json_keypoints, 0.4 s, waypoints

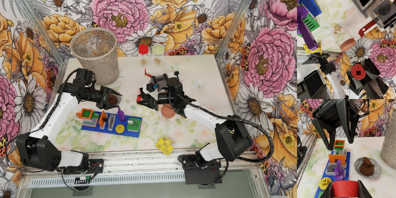R 261 2 227, 10 97 -22, 99 -10 0, 34. L 256 110 236, 8 -82 -57, 79 -30 54, 54. Camera -155 -19 937, 51 -2 -86, -4 -100 0
{"right": {"points": [249.1, -114.2, 253.3, 234.7, 5.1, 227.4, 288.0, -0.4, 227.6]}, "left": {"points": [246.3, 208.3, 304.5, 285.3, 99.2, 256.0, 227.2, 121.2, 216.1]}}

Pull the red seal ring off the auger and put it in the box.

{"right": {"points": [249.1, -114.2, 253.3, 251.5, 3.4, 227.5, 271.4, 1.3, 227.5]}, "left": {"points": [239.2, 188.1, 299.8, 271.0, 67.3, 286.4, 249.2, 91.9, 219.6]}}
